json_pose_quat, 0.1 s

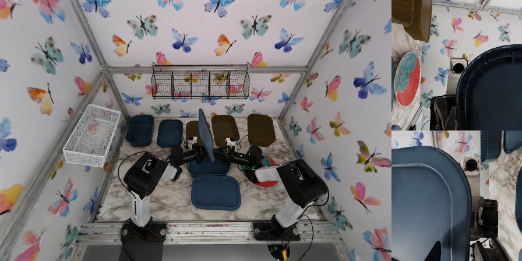R 317 -30 200, 26 96 3, -5 5 -100, 37. L 347 -13 187, 33 -94 7, 7 10 99, 2. Camera -122 67 906, 64 0 -77, -1 -100 0
{"right": {"position": [0.317, -0.030, 0.200], "rotation": [0.715, -0.686, 0.114, -0.073], "gripper": 0.037}, "left": {"position": [0.347, -0.013, 0.187], "rotation": [0.725, 0.667, 0.150, 0.087], "gripper": 0.002}}

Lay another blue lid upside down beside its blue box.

{"right": {"position": [0.317, -0.044, 0.200], "rotation": [0.710, -0.689, 0.121, -0.081], "gripper": 0.038}, "left": {"position": [0.348, -0.003, 0.189], "rotation": [0.724, 0.666, 0.151, 0.093], "gripper": 0.000}}
